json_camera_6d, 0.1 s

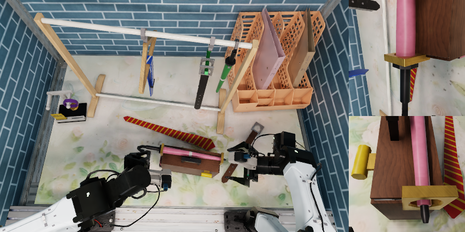R 194 167 760, -80 9 59, 16 -92 36, 92. L -90 139 710, 33 -34 88, -11 91 39, 42. Camera 922, 0 -38 -92
{"right": {"position": [0.194, 0.167, 0.760], "rotation": [-0.573, -0.384, -0.724, 0.161, -0.919, 0.361], "gripper": 0.092}, "left": {"position": [-0.090, 0.139, 0.710], "rotation": [0.938, 0.226, -0.263, -0.111, 0.913, 0.392], "gripper": 0.042}}

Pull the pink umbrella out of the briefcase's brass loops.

{"right": {"position": [0.161, 0.161, 0.782], "rotation": [-0.539, -0.396, -0.744, 0.203, -0.918, 0.342], "gripper": 0.092}, "left": {"position": [-0.075, 0.125, 0.742], "rotation": [0.931, 0.227, -0.286, -0.097, 0.908, 0.407], "gripper": 0.042}}
